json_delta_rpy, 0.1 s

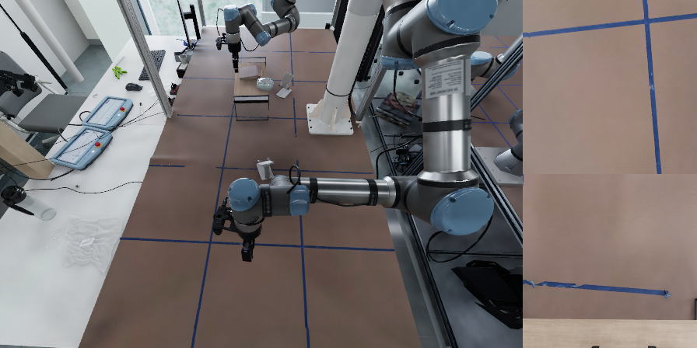R 573 -217 196, 0 0 -100, 7 -100 0, 45. L 412 868 226, -4 7 -100, -11 -99 -7, 88. Camera 371 1116 1007, 2 -56 -83, -100 -4 0

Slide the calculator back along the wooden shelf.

{"right": {"position": {"x": 1.4, "y": -0.7, "z": -3.8}}}
